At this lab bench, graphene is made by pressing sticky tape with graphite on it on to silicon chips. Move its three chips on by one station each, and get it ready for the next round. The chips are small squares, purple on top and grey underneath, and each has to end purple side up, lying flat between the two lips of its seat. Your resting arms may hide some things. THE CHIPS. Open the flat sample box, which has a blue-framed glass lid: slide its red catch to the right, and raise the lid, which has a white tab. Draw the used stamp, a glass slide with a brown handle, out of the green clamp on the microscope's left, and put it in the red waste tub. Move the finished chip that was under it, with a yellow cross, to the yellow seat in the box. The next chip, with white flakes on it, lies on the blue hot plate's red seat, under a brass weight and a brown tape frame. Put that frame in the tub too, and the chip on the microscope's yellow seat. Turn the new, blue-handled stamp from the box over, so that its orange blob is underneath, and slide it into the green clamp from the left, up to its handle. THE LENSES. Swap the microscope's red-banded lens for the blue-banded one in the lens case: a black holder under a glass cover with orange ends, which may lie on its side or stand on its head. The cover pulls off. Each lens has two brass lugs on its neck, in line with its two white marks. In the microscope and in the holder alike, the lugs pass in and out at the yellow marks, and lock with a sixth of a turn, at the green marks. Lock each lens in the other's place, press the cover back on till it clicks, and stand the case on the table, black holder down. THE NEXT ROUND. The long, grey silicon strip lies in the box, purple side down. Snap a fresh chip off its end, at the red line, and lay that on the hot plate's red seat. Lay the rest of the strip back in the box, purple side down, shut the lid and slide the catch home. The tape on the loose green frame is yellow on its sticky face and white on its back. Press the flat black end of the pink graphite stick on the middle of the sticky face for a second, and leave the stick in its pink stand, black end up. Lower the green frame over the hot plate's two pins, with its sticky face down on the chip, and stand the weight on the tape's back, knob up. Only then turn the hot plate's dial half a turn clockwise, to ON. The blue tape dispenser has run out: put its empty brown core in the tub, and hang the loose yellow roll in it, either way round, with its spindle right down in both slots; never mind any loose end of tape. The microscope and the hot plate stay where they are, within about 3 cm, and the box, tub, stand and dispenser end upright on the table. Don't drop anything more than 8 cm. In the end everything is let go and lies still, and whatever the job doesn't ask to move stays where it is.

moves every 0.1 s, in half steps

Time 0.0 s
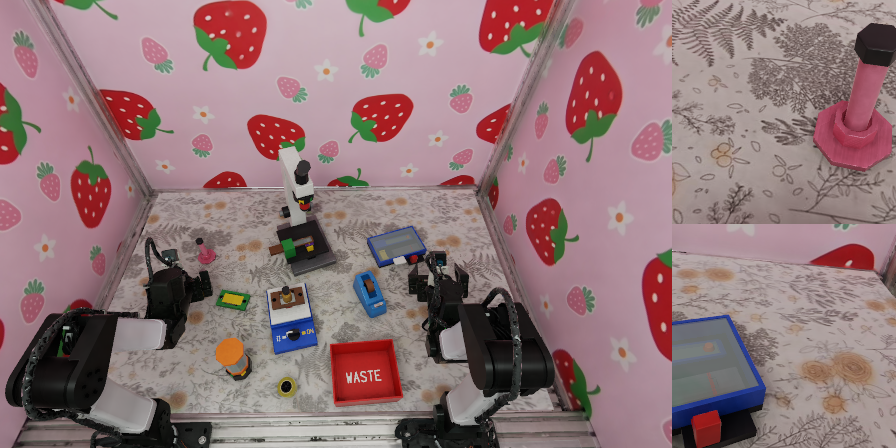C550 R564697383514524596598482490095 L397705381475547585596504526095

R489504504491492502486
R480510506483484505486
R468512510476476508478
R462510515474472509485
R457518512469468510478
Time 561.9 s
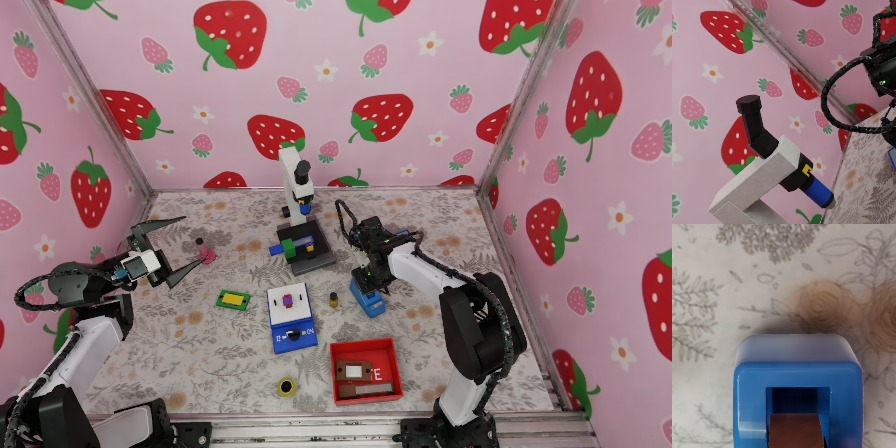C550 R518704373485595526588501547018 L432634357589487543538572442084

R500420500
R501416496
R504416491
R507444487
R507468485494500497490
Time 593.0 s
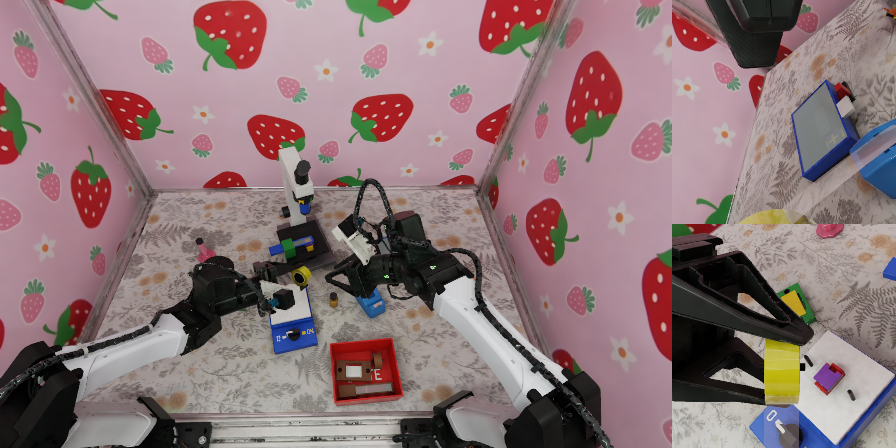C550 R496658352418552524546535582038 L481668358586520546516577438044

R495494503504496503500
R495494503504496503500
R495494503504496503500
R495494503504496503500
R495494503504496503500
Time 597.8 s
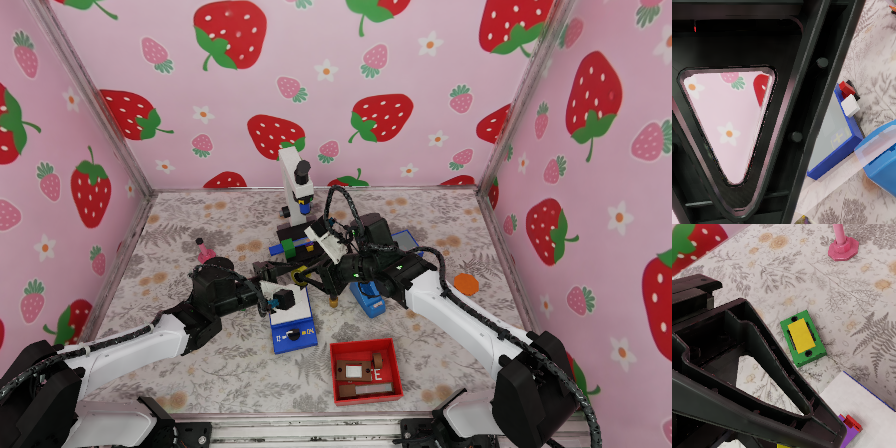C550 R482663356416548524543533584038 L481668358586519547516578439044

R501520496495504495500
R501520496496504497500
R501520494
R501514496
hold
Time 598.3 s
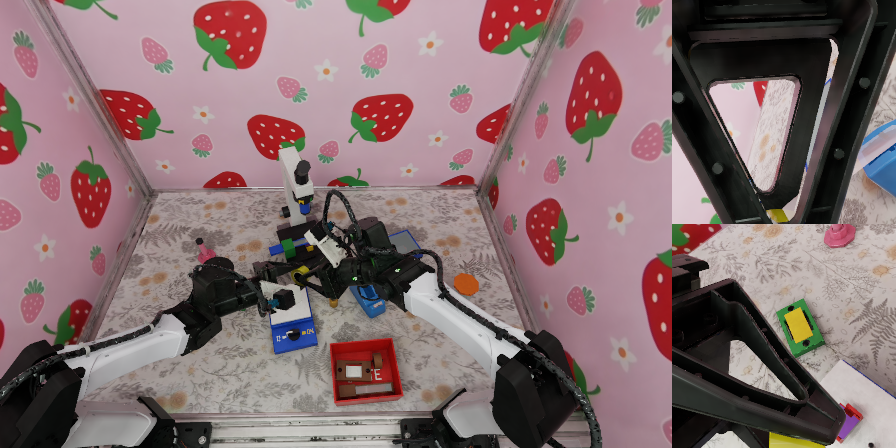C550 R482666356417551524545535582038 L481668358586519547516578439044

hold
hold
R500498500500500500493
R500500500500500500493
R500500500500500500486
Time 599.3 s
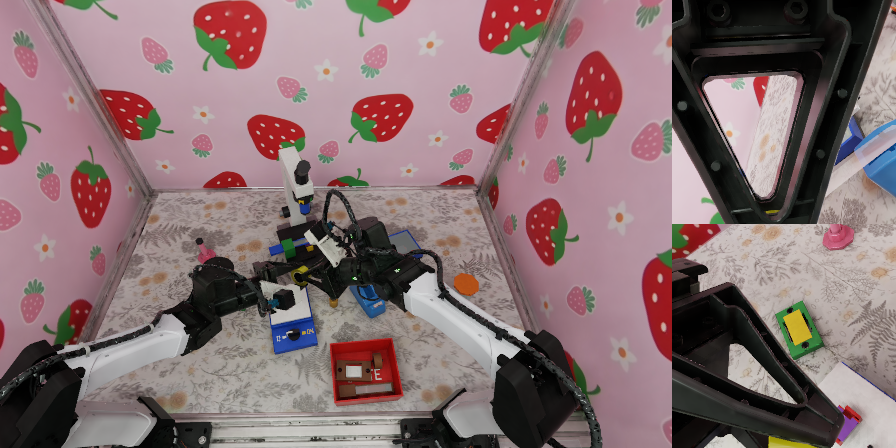C550 R482665356417550525545534582017 L481668358586519547516578439044

R500500498500500500493
hold
hold
hold
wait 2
L500500500500500498519
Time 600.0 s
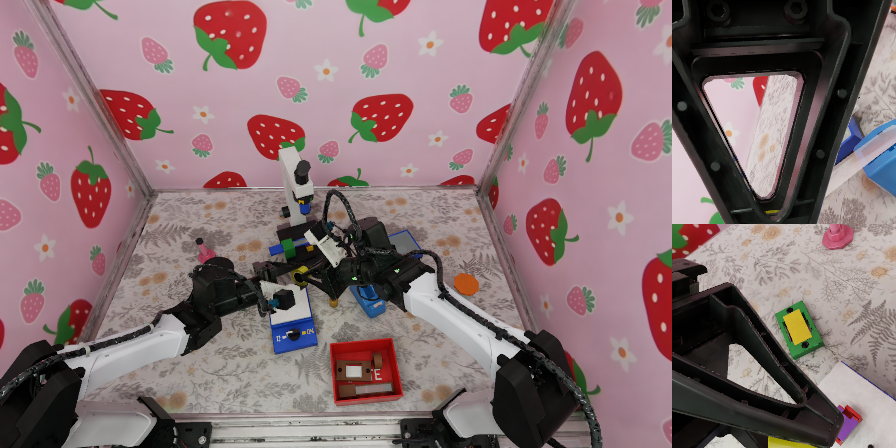C550 R482666356417550525546535582017 L481668358586519547516578439047

L500500500500500498519
L500498500502500498512
R502496502 L500496500
R502496500 L500494502
R502496500 L500494502
R502496500 L502494502
R502496502 L502494502
R502496500 L478488488
R502496500 L452482475
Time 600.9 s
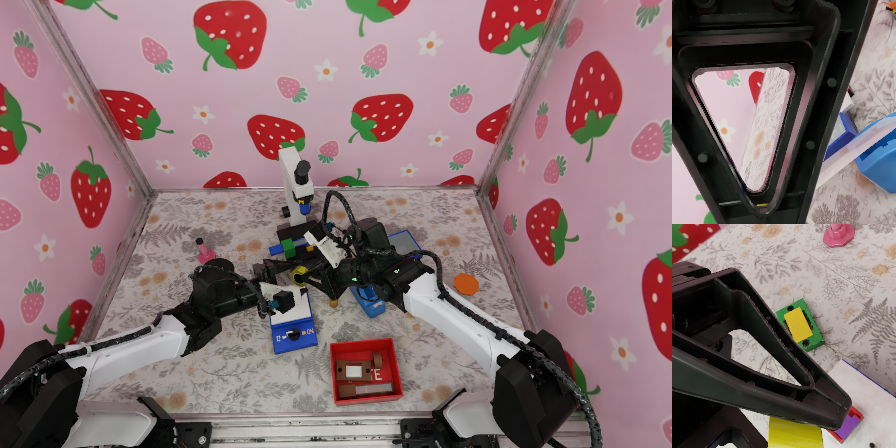C550 R482666355417551524546535582017 L479670358586521547516577438062

R502496502 L432474463
R502496500 L427466455
R524512513494506487490 L456478465
R546528525489514473490 L480500476497506504500
R561538534483518460490 L496512487495506505500
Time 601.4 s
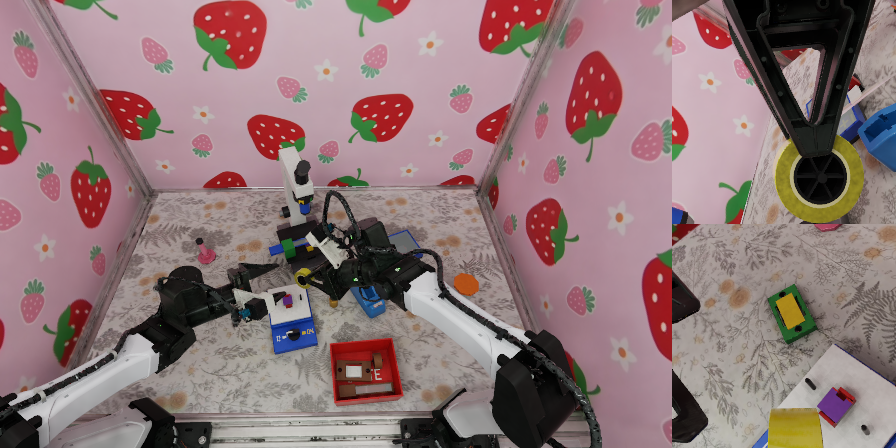C550 R484668356421556525550534580017 L469664352586517549518579441062

R569544542482522454490 L497512493495504503500
R574554539477522451490 L497504495
R579562532475522448490 L498502498
R582564528473522448490 L498502500
R582560528474520446490 L498502500
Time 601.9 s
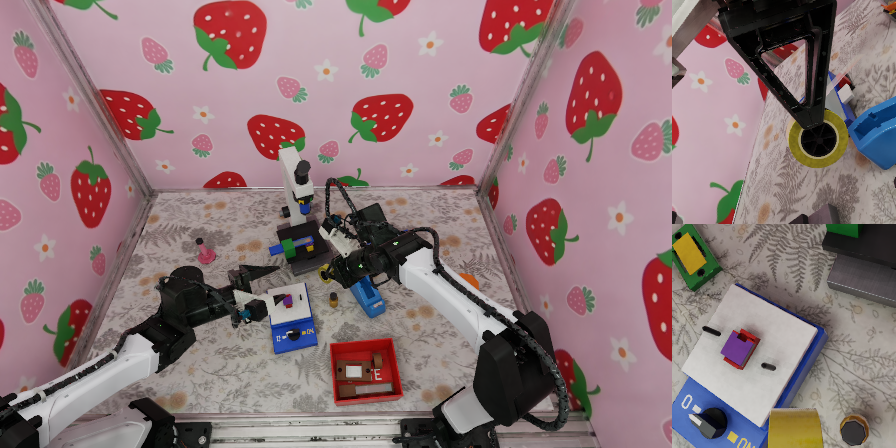C550 R496676364444578526569527568017 L469665352586518548517578440062

R585558526476520446490 L498502498
R585556526476520446490 L496500499
R583554522475520450490 L496500499
R576546519476518455490
R567538513479516461490
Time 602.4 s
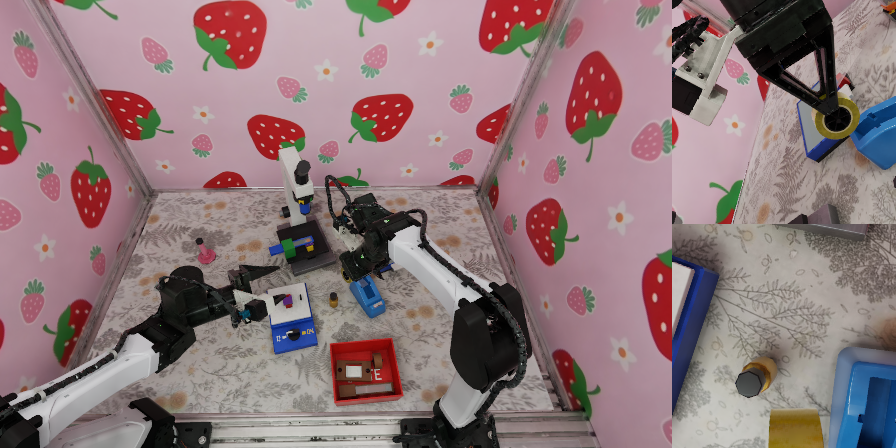C550 R508685370471593521582513556017 L469665352586518548517578440062

R550524504485510473490
R544520502486510477490
R540518504488510479490
R537518509488510479490
R535518507487510481490
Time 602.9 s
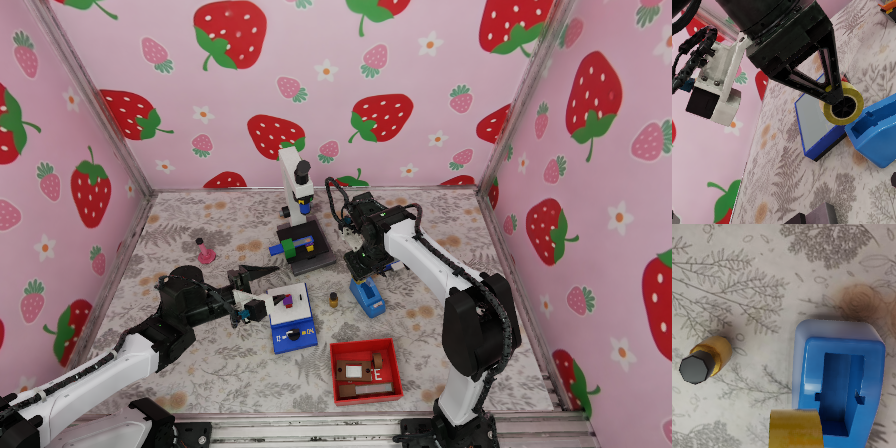C550 R513689371482597517585506552017 L469666352586519547516578439062

R533516506487510483490
R532514504489510484490
R532514504489510484490
R530514504489508486490
R524510503490508490490
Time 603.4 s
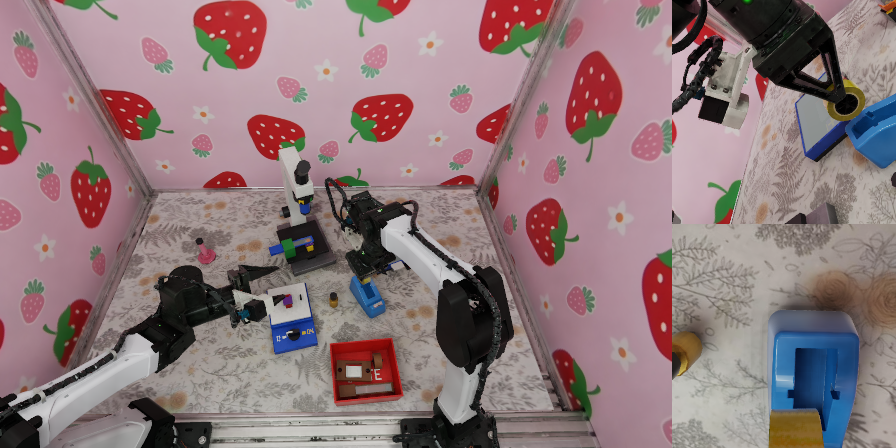C550 R516691373489598515587502550017 L469665352586519547516578439062

R520506500491506492490
R519504497493506495490
R517504497493506495490
R516504499493504495490
R515504499493504495490
R515504497493504495490
R515504497493504495490
R515504497493504495490
R515504497493504495490
R515504497493504495490
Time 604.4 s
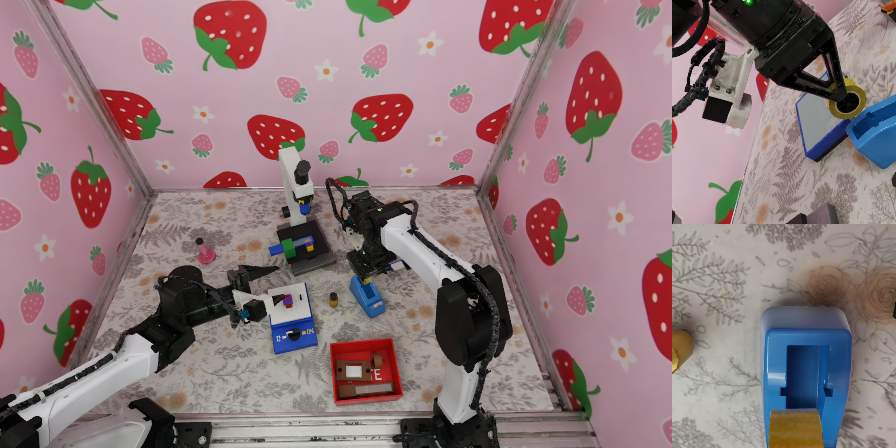C550 R517691373491599514587501549017 L469665352586518547516578439062

R513504498493504495490
R510504500494504497490
R504502499
hold
hold
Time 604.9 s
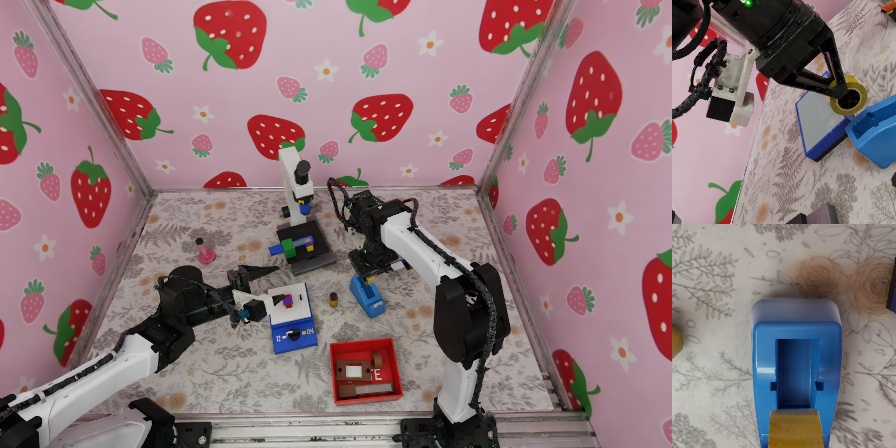C550 R518691373493599512588501548017 L469665352586519547516578439062

hold
hold
R497514504
R495524507
R495532507500498498490
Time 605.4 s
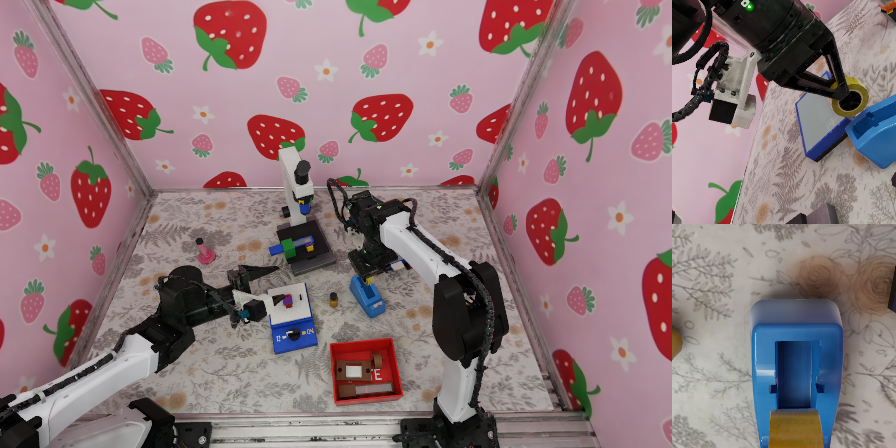C550 R518693373493599511588501548017 L469665352586519547516578439062

R495530505
R497530504
R496530499
R496530499
R496530497
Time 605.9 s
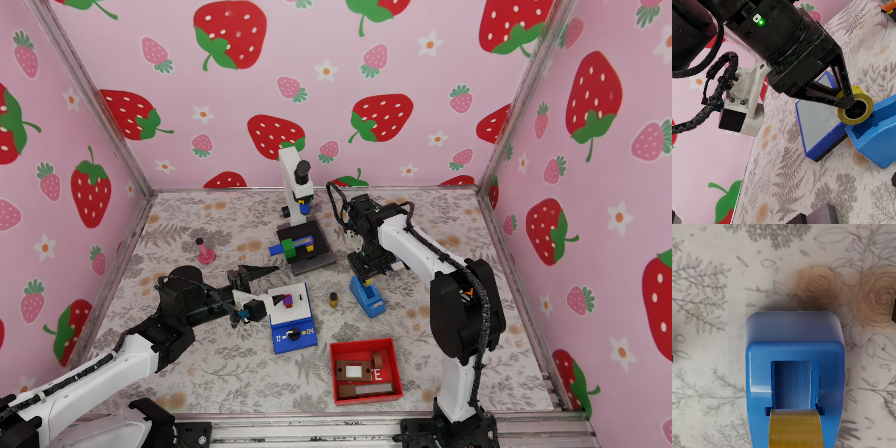C550 R517696374493599512588500548017 L469665352586519547516578439062

R496530497
R496530497
R496524497
R496520497
R497514495
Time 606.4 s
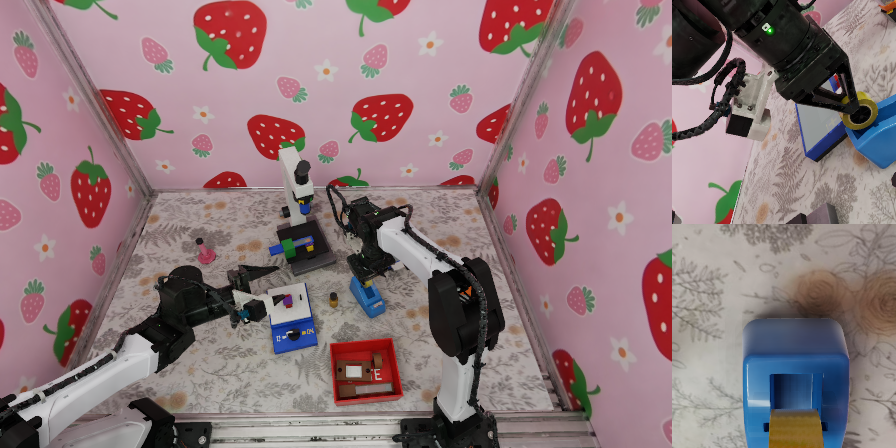C550 R517698374493599512588500548017 L469665352586519547516578439062

R499514494
R499514494
R499514494
R499514494
R499514494
R499514494
R500514492
R499510494
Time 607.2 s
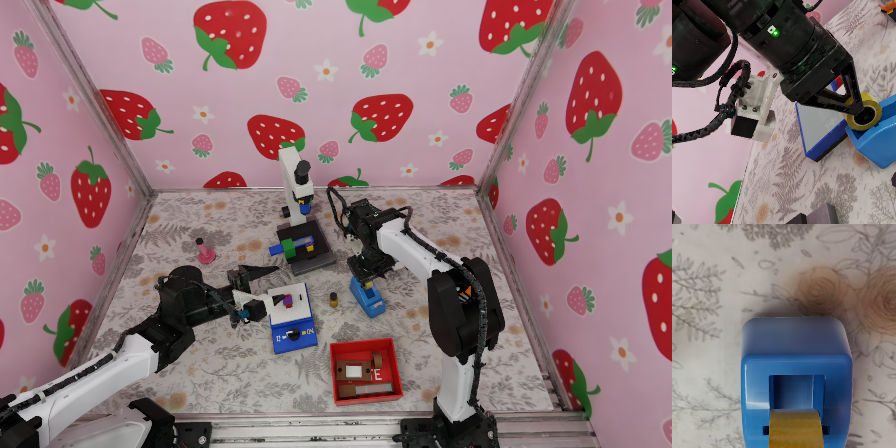C550 R518700374494599511588500548017 L469665352586519547516578439062

R498504498
hold
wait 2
R498508500
R498514500
R498520500
